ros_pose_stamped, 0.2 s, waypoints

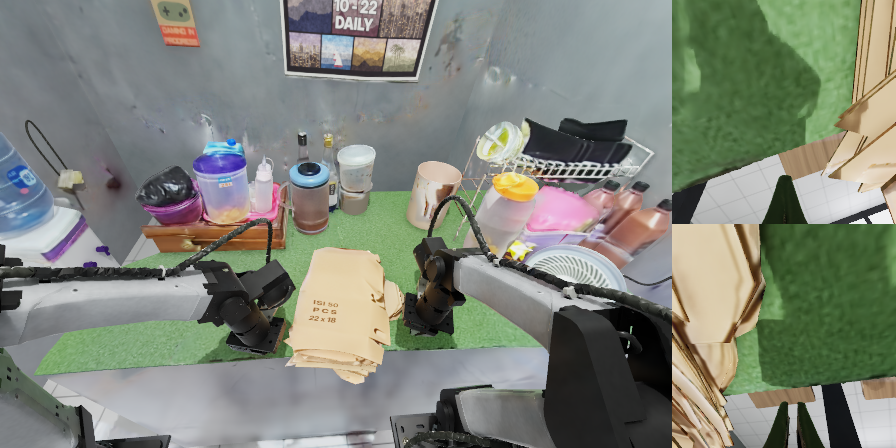R 190 -289 50, 2 9 -100, -34 -94 -9, 8. L 173 35 44, 3 -18 -98, -28 -95 17, 0. Camera -83 -65 637, 73 -8 -67, -8 -100 4
right_pose: {position: {x: 0.1896, y: -0.2889, z: 0.0501}, orientation: {x: -0.984, y: 0.170, z: -0.005, w: 0.046}}
right_gripper: {position: 0.0084}
left_pose: {position: {x: 0.1730, y: 0.0350, z: 0.0439}, orientation: {x: 0.986, y: -0.139, z: 0.026, w: 0.089}}
left_gripper: {position: 0.0000}

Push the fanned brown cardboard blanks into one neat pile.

right_pose: {position: {x: 0.2276, y: -0.3032, z: 0.0495}, orientation: {x: -0.987, y: 0.153, z: 0.001, w: 0.041}}
right_gripper: {position: 0.0000}
left_pose: {position: {x: 0.1442, y: 0.0526, z: 0.0441}, orientation: {x: 0.989, y: -0.118, z: 0.073, w: 0.049}}
